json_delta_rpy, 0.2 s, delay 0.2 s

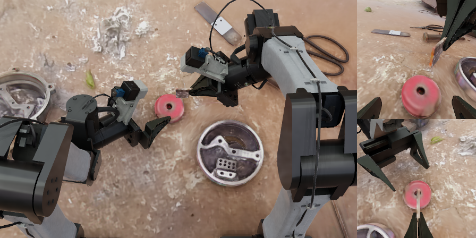R 332 -52 89, -6 77 -63, 99 -3 -12, 3. L 312 37 49, 55 -78 -31, -78 -61 16, 91. Camera 0 -3 854, 33 -2 -94, -1 -100 2

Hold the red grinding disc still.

{"right": {"position": {"x": -0.1, "y": -0.4, "z": -0.2}, "rotation": {"roll": -0.2, "pitch": -0.1, "yaw": -0.4}, "grip": 0.00}, "left": {"position": {"x": -0.1, "y": -0.7, "z": 0.6}, "rotation": {"roll": -0.1, "pitch": 0.0, "yaw": -0.1}, "grip": 0.99}}
